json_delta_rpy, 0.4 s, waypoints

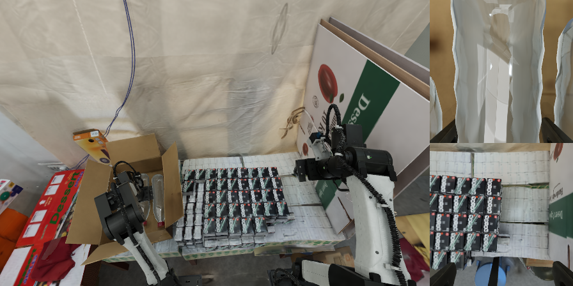R 277 -272 377, 48 1 -88, 2 -100 0, 94. L 397 431 28, 39 8 -92, 20 -98 0, 78. Camera -50 59 916, 66 -2 -75, -5 -100 -2

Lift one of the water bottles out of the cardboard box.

{"right": {"position": {"x": -0.1, "y": 0.1, "z": 0.1}}, "left": {"position": {"x": 8.1, "y": 1.8, "z": -7.4}, "rotation": {"roll": 0.5, "pitch": -0.8, "yaw": -0.4}, "grip": 0.21}}
